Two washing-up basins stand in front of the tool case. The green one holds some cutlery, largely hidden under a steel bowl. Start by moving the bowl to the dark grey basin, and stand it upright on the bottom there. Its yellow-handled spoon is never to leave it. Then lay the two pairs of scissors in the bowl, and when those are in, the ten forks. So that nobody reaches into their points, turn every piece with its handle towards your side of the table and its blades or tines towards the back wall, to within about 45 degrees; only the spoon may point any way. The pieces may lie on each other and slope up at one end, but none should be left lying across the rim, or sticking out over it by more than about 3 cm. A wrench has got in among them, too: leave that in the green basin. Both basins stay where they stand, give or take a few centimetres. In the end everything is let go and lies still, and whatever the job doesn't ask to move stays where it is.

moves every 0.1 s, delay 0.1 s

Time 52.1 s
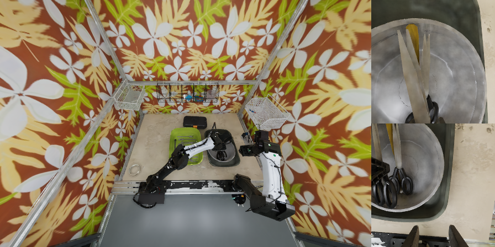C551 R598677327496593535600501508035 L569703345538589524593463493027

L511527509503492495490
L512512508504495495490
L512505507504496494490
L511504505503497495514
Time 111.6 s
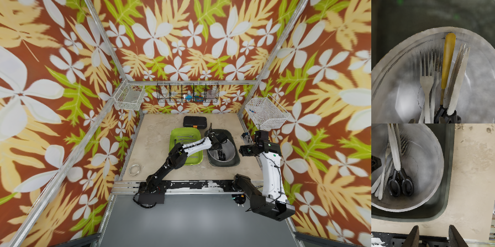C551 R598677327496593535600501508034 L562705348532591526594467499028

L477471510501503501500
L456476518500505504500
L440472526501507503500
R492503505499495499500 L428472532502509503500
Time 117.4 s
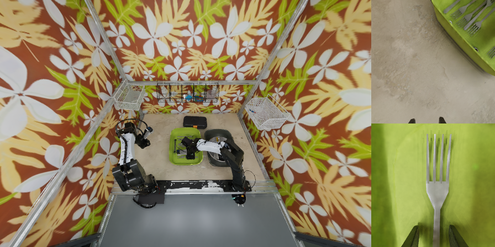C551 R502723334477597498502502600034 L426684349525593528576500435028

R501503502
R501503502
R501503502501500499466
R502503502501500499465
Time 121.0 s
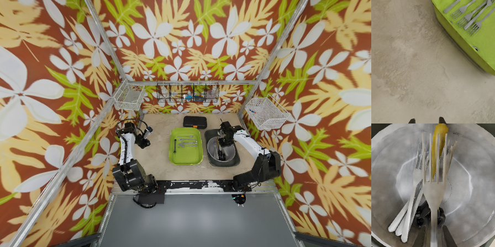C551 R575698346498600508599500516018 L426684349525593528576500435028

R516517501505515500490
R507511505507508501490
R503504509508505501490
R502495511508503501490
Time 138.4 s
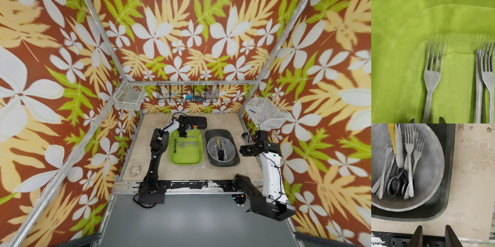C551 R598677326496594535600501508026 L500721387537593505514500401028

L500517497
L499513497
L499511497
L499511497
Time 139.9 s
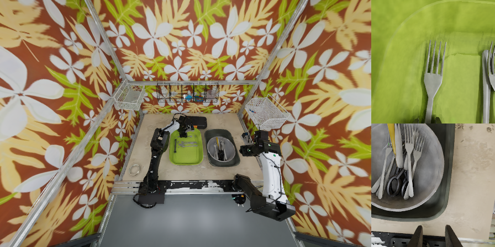C551 R598677326496594535600501508026 L501723388537593506514501401019

L498510495498498501482
L498510496498498501490
L498510496498498501490
L498510496497498501490
L498510496497498501490
L498510496497498501490
L498510496497498501490
L498510496498498501490
L498510496498498501490
L498504496497498501490
L498497496497498501490
L494479496497497501490
L492461498498498500490
L490440498499497500490
L488423498500496499490
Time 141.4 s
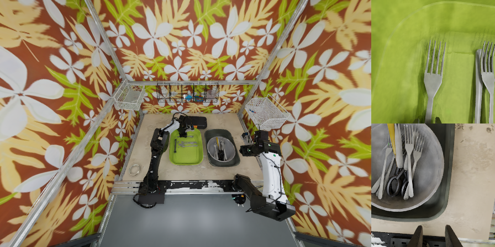C551 R598677326496593535600501508026 L500720387536593503514498401019

L500423492498490499490
L511427486495483499490
L534446477490473498490
L553464469486466497490
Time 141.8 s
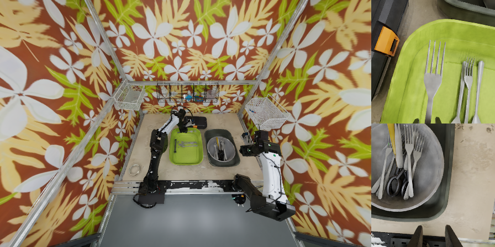C551 R598677326496593535600501508026 L502702388536593506523497403019

L566478464483461495490
L570484467482457494490
L567490473483454492490
L565494478484453492490
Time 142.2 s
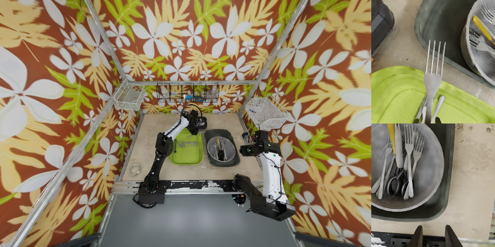C551 R598677326496593535600501508026 L525695375538592503551482416019

L566497477485452490490
L570496479488452488490
L572494478490452485490
L572495479491452483490
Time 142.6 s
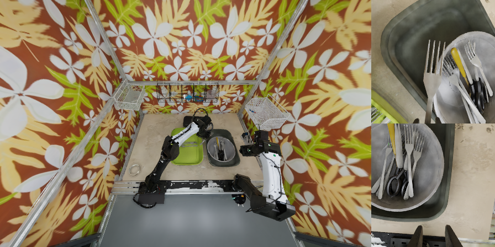C551 R598677326496593535600501508026 L546696363541591506578468446019

L570499479493451482490
L568504479494450482490
L558512484496455483490
L549517490498460484490
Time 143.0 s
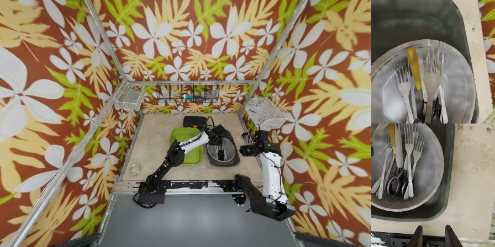C551 R598677326496593535600501508026 L568697349548586517587455482019

L530521502500469487490
L518523511501477490490
L507518517502484492490
L505512518503489494490
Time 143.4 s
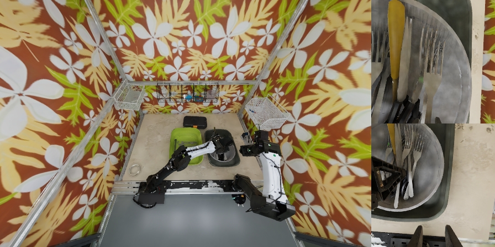C551 R598677326496593535600501508026 L578706343549583527585448505019

L504503515503492495490
L502500512502495496490
L500501511502496498514
L500502510502496498510
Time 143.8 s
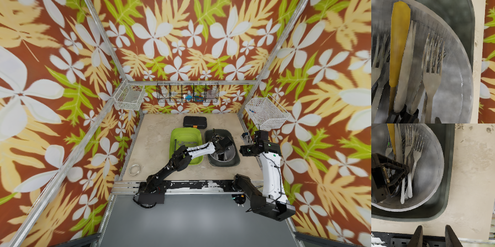C551 R598677326496593535600501508026 L579707345550581530583445509019

L499501509502496499509
L499502509502497499500
L498502508502497499500
L498502507
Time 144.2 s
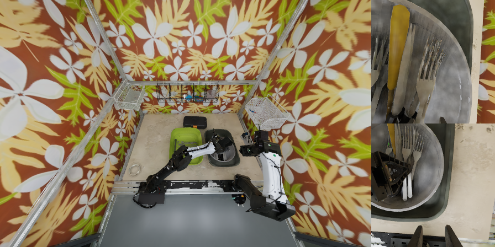C551 R598677326496593535600501508026 L579708346551580532582444509029

L498501504
L500497502
L500498500
L500498500
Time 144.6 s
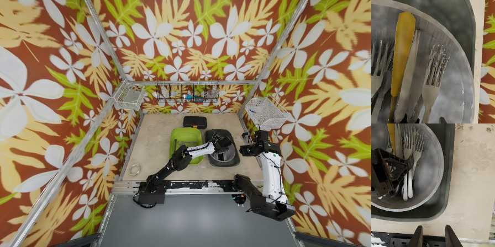C551 R598677326496593535600501508026 L579709347550579534582444510029

L500498499
L500498499
L500498499
L500498499
L500498499
L500498499
L500498499
L500498499
L500498499
L500498500
L501498500
L501497500
L501497500
L500498500
L501497500
L501498500
L500498500
L500498500
L500498500
L501498500
L501498500
L500489500
L500480500
L491470505500502501500
L482463509500503502500
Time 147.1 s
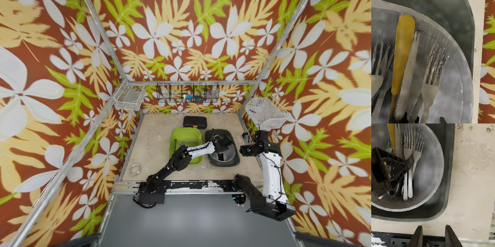C551 R598677326496593535600501508026 L579707347550580534582444510029

L460469517500506504500
L445471524500508505500
L433478528501510506500
L430486529501512507500
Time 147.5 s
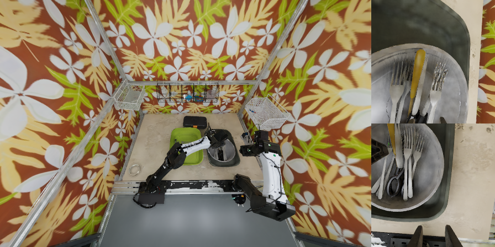C551 R598677326496593535600501508026 L567698354548582532584447509029

R492502509500494500500 L430495525501514509500
R484505517500489500500 L431499521501516509500
R469509533501479500500 L431499515501517509500
R460513544501473500500 L429497511502517509500
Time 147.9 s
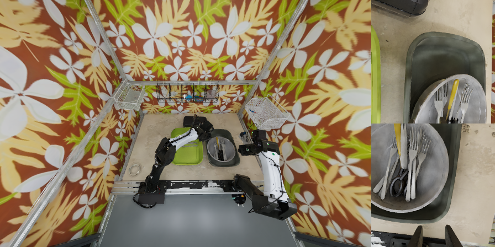C551 R594678329494594534599501515026 L543695366544585529589454502029

R451514551502468500500 L428494505502517509500
R445513553503466500500 L427494501503518508500
R438510550505465501500 L426495498503518508500
R433508546506464502500 L425497498502518509500
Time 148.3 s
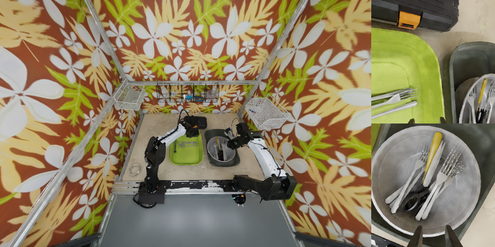C551 R579685343484595526589503546026 L518692371540588526592461491029

R430508540505465502500 L426498495502518509500
R428510535504465502500 L427499492502519509500
R424511527503465502500 L426500483502520509500
R423512521503466503500 L428498479503520509500
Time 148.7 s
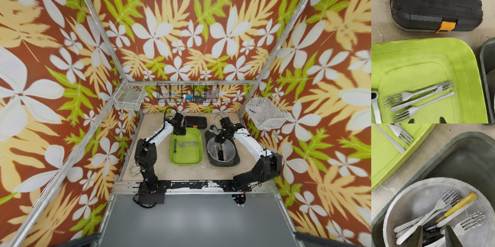C551 R557688356475595520567502575026 L492690374535590525593470480029

R422512514502466503500 L429497475503520509500
R422512510501467502500 L430497474503520508500
R421512504500467502500 L431498471503521508500
R421514497500467501500 L432500468503522508500
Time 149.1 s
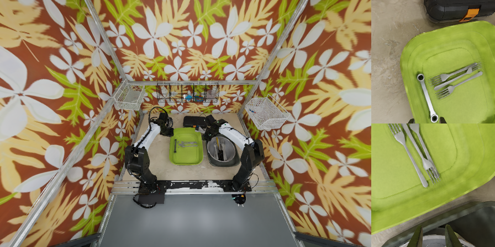C551 R531692363468594513538500592026 L466687370529592526592480467029

R426515489498469500500 L437500462504523508500
R431517484497470499500 L440499459504524508500
R446515484496474499500 L445498456505524507500
R459515484495479498500 L449498457505524507500
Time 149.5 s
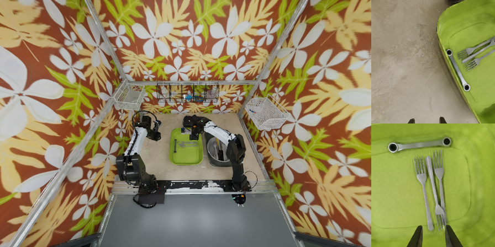C551 R505695364463593506509498600026 L441685361524593528588491454029

R481512485495486498500 L462500462504522505500
R494510487495491497500 L473501469503520503500
R502509487495494497500 L491503480501517500500
R502507489495496498500 L502505487499512498500
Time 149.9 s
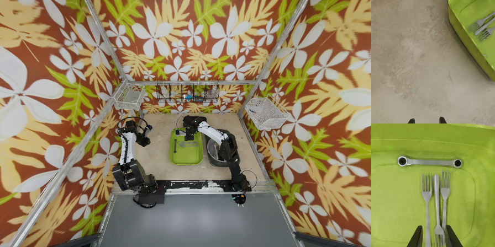C551 R497697363463593501497498600026 L425683351520593530582502442029

R501508490495496498500 L509505492499509497500
R501508490495496498500 L509505494499505496500
R500508492496497499500 L509505495498504495500
R500506494497498499500 L509504495498503495500
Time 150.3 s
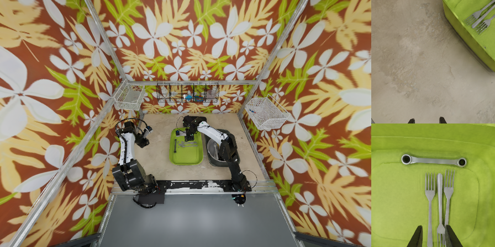C551 R498697362464593498495500600026 L424684350521593530577503436029

R500503496 L508503496499502496500
R500502497 L505503497499501497500
R500502499 L503502498
hold
